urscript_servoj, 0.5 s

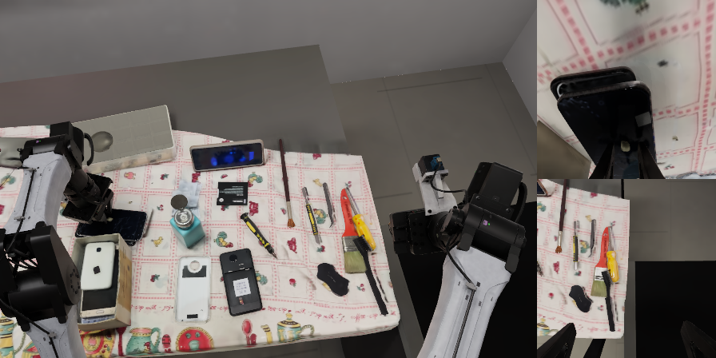R joints -37 72 73 -67 -17 -34, 253 -359 224, 48 0 -88, 0 -100 0, 94. L joints 3 137 117 -73 5 -61, 450 238 37, -5 -9 -99, 90 -44 -1, 22. Camera -9 -51 958, 47 -8 -88, -16 -99 0
servoj([-0.6507, 1.2607, 1.2713, -1.1688, -0.2961, -0.5879]) # right
rq_move(2) # right
servoj([0.0538, 2.3859, 2.0351, -1.2769, 0.0951, -1.0637]) # left
rq_move(195) # left

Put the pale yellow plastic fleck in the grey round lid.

rq_move(0) # right
servoj([0.0456, 2.3872, 2.0017, -1.2533, 0.0956, -1.0634]) # left
rq_move(198) # left
